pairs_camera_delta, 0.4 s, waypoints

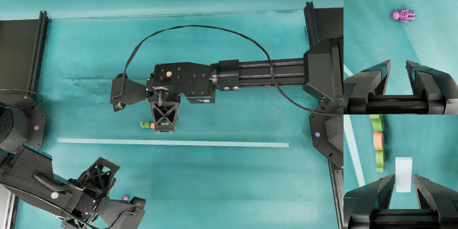R -11 -12 661, 2 26 96, 4 -96 26, 20. L -168 187 586, -1 26 96, -44 87 -24, 17. Camera 692, -1 -27 -96

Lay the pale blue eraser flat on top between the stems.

R: position x=-15 y=+1 z=-8 rotation rx=+0.0 ry=-1.8 rz=-0.8 grip=-6 | L: position x=+0 y=+0 z=+0 rotation rx=-0.1 ry=+0.0 rz=+0.0 grip=+1
